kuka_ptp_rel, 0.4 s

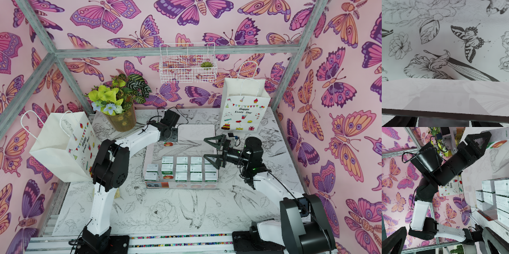R joints 9 73 30 34 -57 91, 300 -113 235, 39 92 -8, -17 -2 -99, 92. L joints -31 127 102 -36 -18 -24, 485 67 80, 54 3 -84, -3 -100 -5, 63. Camera -133 -40 919, 62 -1 -78, -3 -100 -1

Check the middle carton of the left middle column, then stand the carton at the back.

L: PTP_REL {A1 -1.66, A2 -5.21, A3 2.46, A4 -10.41, A5 1.10, A6 -2.54}
L: GRIP(63.1)
